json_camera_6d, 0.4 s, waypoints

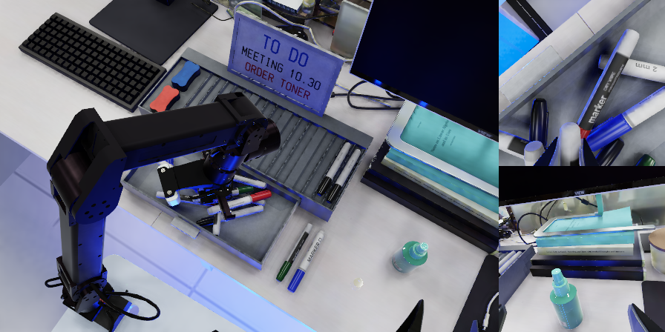R 305 234 667, 30 -82 48, 94 35 2, 88. L -91 60 855, -36 52 78, -33 -85 41, 14. Camera 867, 0 -43 -90
{"right": {"position": [0.305, 0.234, 0.667], "rotation": [0.187, -0.444, -0.876, 0.936, 0.353, 0.021], "gripper": 0.088}, "left": {"position": [-0.091, 0.060, 0.855], "rotation": [-0.872, 0.111, -0.476, -0.331, -0.850, 0.410], "gripper": 0.014}}

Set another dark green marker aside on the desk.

{"right": {"position": [0.305, 0.234, 0.666], "rotation": [0.187, -0.443, -0.877, 0.936, 0.352, 0.021], "gripper": 0.088}, "left": {"position": [-0.102, 0.030, 0.805], "rotation": [-0.910, 0.064, -0.409, -0.250, -0.872, 0.421], "gripper": 0.000}}
